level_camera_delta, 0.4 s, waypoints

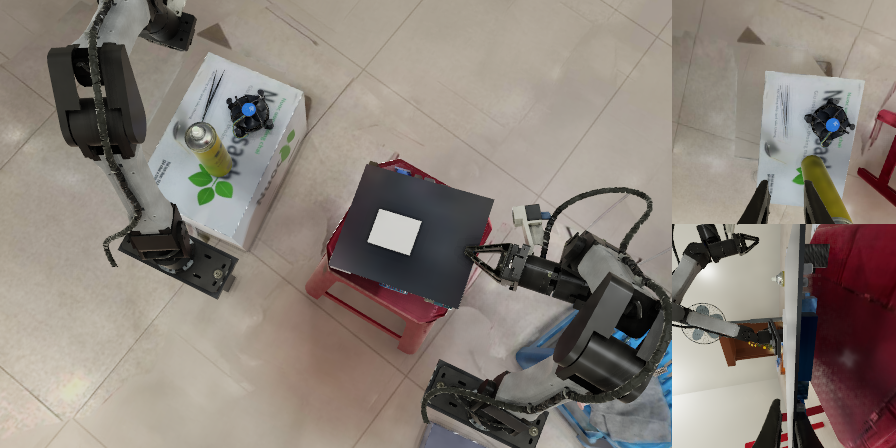R 236 1010 160, -90 25 36, 24 97 -7, 10. L -300 1047 587, 9 96 25, 95 -1 -32, 26. Camera 1552, 0 98 20, 100 0 0

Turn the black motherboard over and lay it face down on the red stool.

R506527505507503514490 L500500499500500500499
